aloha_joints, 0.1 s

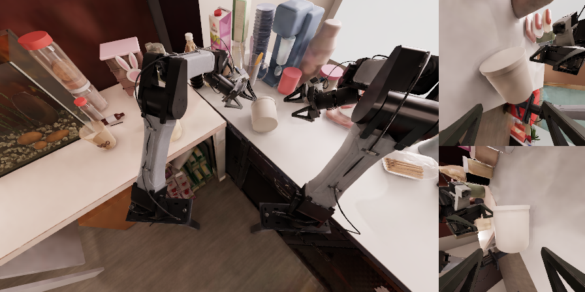R joints -24 115 84 -65 -54 -18, 378 -241 118, 28 76 -58, -3 -60 -80, 92. L joints -20 135 113 -59 56 2, 410 -73 109, -19 -81 -55, -34 -47 82, 92. Camera -75 -1 563, 51 5 -86, 6 -100 -3
[-0.341, 2.359, 1.973, -1.023, 0.983, 0.030, 1.00, -0.422, 2.006, 1.465, -1.136, -0.943, -0.307, 1.00]

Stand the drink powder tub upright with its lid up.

[-0.295, 2.508, 2.192, -1.208, 1.060, -0.154, 1.00, -0.413, 2.073, 1.562, -1.233, -0.886, -0.399, 1.00]
